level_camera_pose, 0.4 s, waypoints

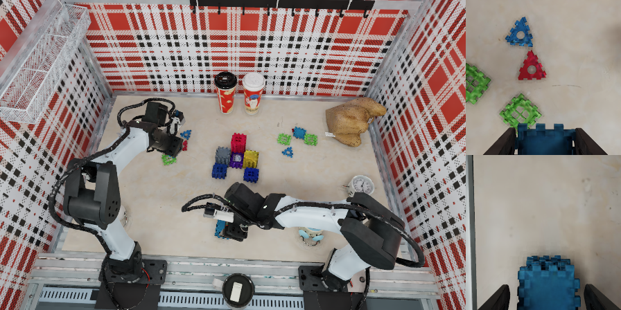R -26 885 309, -56 83 7, 14 1 99, 64. L -208 840 583, 19 89 42, 90 1 -45, 49. Camera 942, 0 84 55, 100 0 0
R493721327444583507514501599064 L448710396519589542590501455049

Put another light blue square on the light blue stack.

R499711334445583507515501599065 L455710382529589534573502432037
